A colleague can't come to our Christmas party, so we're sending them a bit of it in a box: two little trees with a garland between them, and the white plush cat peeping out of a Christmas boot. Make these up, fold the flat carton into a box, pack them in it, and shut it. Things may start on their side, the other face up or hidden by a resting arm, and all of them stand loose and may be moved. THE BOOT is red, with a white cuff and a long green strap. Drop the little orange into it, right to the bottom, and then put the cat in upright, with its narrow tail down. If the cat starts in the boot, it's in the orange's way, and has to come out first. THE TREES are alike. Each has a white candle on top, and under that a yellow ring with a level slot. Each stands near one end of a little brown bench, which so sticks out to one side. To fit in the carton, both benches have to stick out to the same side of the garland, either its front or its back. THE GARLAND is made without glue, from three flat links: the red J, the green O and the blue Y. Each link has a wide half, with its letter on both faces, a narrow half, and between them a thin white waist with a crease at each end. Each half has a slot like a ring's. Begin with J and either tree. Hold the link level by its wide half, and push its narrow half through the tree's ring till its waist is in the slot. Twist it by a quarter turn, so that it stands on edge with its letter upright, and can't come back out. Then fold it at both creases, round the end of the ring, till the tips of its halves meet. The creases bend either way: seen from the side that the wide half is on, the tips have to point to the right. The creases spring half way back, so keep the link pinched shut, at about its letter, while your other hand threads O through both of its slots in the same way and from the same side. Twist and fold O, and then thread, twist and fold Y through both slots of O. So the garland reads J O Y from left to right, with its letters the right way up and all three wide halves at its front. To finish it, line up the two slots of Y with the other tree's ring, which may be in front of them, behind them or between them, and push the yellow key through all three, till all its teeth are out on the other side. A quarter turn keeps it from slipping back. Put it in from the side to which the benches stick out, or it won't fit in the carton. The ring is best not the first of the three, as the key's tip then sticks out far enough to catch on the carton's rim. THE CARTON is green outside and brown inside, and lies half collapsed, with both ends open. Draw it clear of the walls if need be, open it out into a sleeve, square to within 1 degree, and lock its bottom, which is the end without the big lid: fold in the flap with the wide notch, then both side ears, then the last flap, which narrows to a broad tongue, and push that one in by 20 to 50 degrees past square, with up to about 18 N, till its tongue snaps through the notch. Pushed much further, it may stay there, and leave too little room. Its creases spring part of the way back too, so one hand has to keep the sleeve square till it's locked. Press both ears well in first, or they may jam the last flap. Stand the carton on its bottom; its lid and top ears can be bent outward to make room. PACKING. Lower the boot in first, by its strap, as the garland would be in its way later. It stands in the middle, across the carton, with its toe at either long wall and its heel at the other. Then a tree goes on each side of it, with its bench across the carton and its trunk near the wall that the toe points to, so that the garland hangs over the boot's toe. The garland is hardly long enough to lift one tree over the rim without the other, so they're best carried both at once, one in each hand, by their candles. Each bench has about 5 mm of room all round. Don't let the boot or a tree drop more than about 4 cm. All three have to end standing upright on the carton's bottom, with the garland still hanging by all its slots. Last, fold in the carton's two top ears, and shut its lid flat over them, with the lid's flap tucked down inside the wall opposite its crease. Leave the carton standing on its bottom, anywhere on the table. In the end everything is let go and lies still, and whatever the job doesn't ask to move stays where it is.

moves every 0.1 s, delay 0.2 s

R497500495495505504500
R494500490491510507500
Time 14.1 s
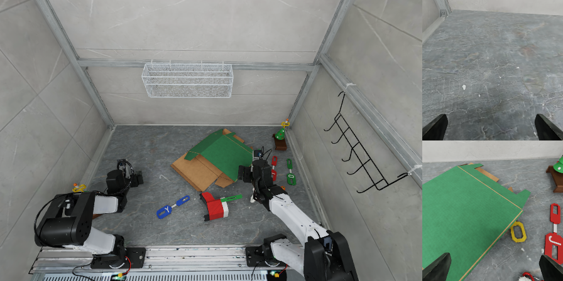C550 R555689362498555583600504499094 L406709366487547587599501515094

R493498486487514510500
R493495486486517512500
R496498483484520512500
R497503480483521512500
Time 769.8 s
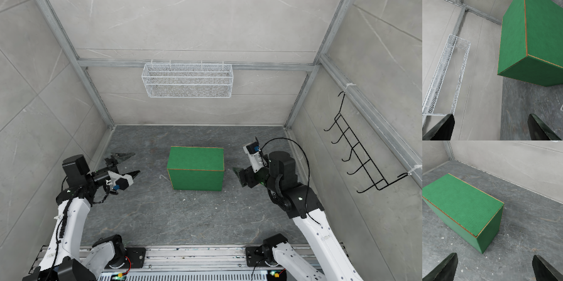C550 R536649339452549573583499556079 L434657345576519563509592462080

R495512499498496500500 L502490497503502500500
R495512500497496500500 L502491497503502500500
R495512500497496500500 L501493497
R495511500497496500500 L501496498
R495511500497496500500
R495511500497496500500
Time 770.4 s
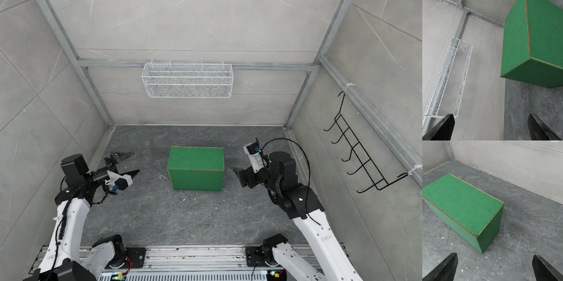C550 R536649339452549573583499556079 L435655344577517562509593464080

R495511500497496500500
R495511500497496500500
R495511500498496499500
R497508500499497499500
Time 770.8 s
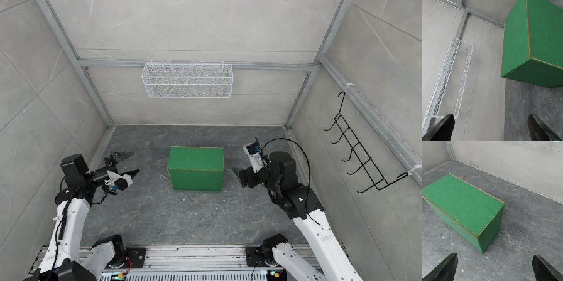C550 R536650339451549572582500557079 L435655344577517562509593464080

R498503501
hold
R499501502
hold
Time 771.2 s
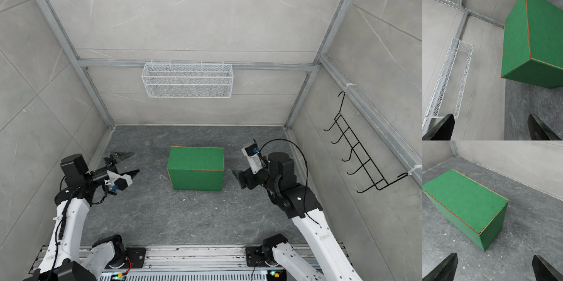C550 R535652339449550570581500559079 L435655344577517562509593464080

hold
hold
hold
hold
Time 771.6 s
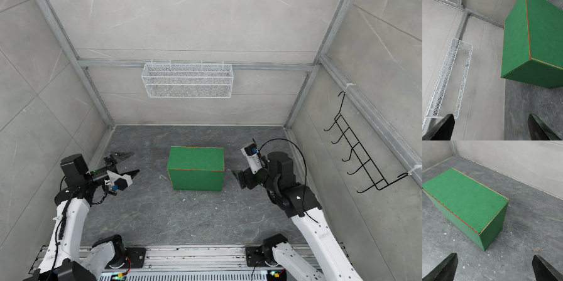C550 R535652339449551569581500559079 L435655344577517562509593464080

hold
R499498501
R499497501
R500498501
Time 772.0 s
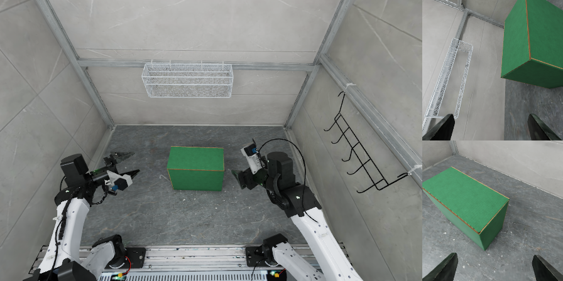C550 R535652339449551569581500559079 L435655344577517562509593464080

hold
hold
hold
hold
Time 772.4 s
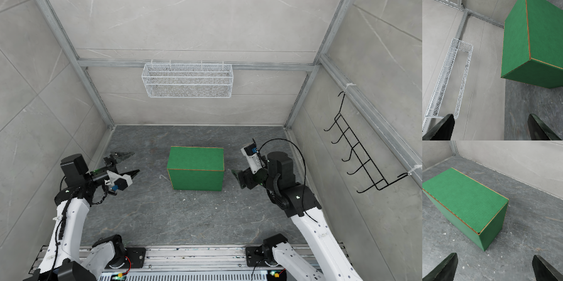C550 R535652339449551570581500559079 L435655344577517562509593464080

hold
hold
hold
hold
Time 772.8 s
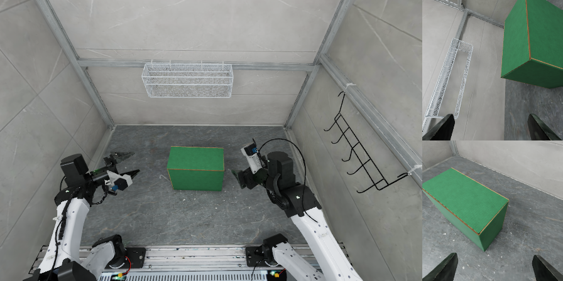C550 R535652339449551570581500559079 L435655344577517562509593464080

done
